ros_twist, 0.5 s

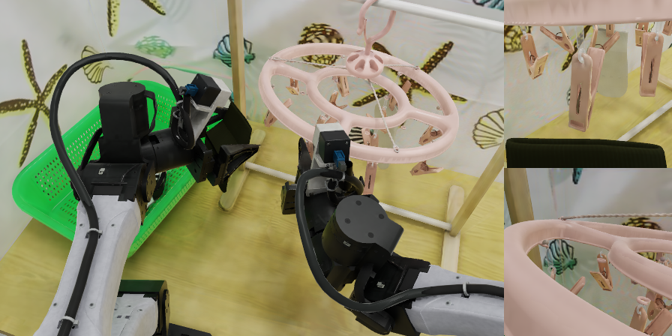R 228 36 289, 93 36 9, 36 -93 -1, 13. L 256 149 261, 70 -68 -22, -70 -71 -5, 79. Camera -222 12 780, 62 14 -77, 24 -97 1

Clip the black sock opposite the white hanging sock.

right_twist: {linear: {x: 0.002, y: 0.002, z: 0.000}, angular: {x: 0.00, y: -0.01, z: 0.00}}
right_gripper: {position: 0.009}
left_twist: {linear: {x: -0.002, y: -0.091, z: -0.065}, angular: {x: -0.07, y: -0.24, z: -0.52}}
left_gripper: {position: 0.072}
